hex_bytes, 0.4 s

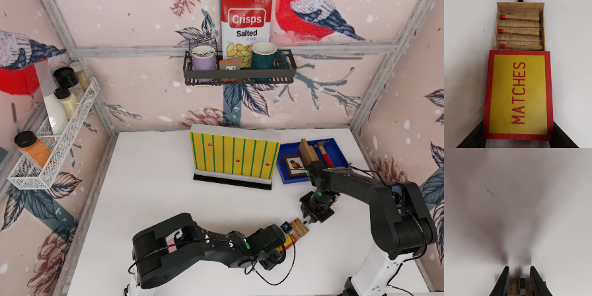R 305 869 408, -8 100 -5, 56 0 -83, 23. L 160 873 307, 49 80 35, 56 1 -83, 64. Camera 888, -1 76 65, 100 1 0

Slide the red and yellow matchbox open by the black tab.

7FB7F37E3809807809C067E77FD7FE8017E57EE66B
